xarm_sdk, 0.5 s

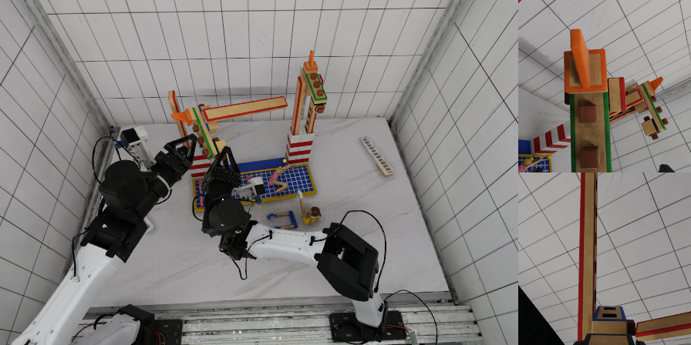R 353 66 337, 98 -11 17, 20 45 -87, 31. L 343 145 388, 88 -48 -6, -21 -49 85, 64. Camera -99 -2 933, 55 -2 -83, -4 -100 0
right.set_servo_cartesian([353.2, 65.6, 337.0, -78.9, 27.7, -91.0])
right.set_gripper_position(277)
left.set_servo_cartesian([343.0, 144.6, 388.0, 93.8, -32.0, 59.4])
left.set_gripper_position(576)

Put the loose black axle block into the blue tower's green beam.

right.set_servo_cartesian([353.3, 69.6, 349.5, -76.2, 29.0, -87.9])
right.set_gripper_position(0)
left.set_servo_cartesian([343.0, 144.6, 388.0, 93.6, -32.0, 59.5])
left.set_gripper_position(585)
